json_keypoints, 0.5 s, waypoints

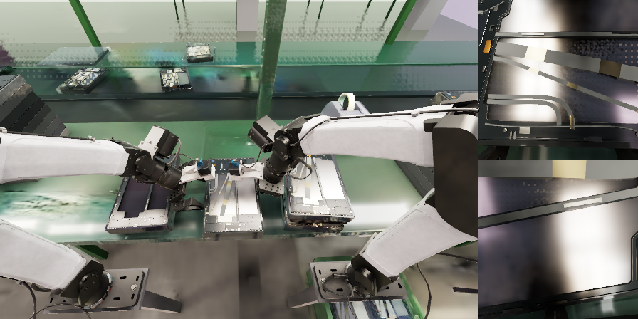R 231 -96 49, 4 22 -98, 99 -17 1, 0. L 230 80 45, 1 -66 -75, -100 0 -1, 94. Camera -71 -17 557, 64 -3 -77, -3 -100 1
{"right": {"points": [225.5, -122.5, 166.3, 220.8, -94.7, 49.2, 240.5, -98.1, 49.3]}, "left": {"points": [229.0, 159.1, 135.4, 173.4, 79.6, 44.7, 287.2, 80.2, 45.9]}}

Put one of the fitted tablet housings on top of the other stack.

{"right": {"points": [230.3, -116.3, 202.9, 226.2, -70.8, 91.5, 246.0, -73.5, 91.4]}, "left": {"points": [229.4, 158.0, 170.1, 169.6, 72.8, 87.3, 283.9, 70.5, 86.2]}}
